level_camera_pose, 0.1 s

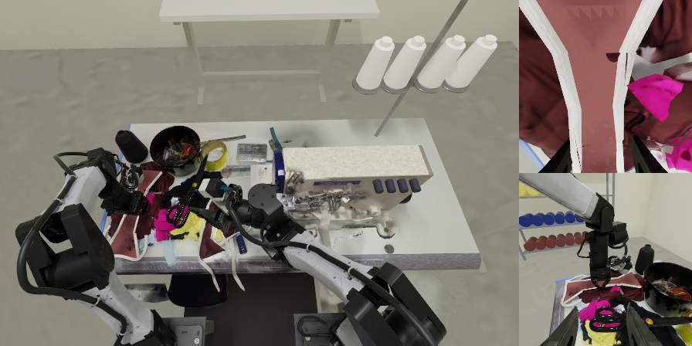R -149 586 237, -95 11 28, 28 2 96, 42. L -394 783 284, 1 100 -3, 99 -1 -12, 52. Camera 816, 0 88 47, 100 0 0
R463647309405511528528502596042 L401696321501600497599499488052

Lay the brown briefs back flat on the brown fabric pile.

R463647309405511528528502596043 L401685321500600500599500490052
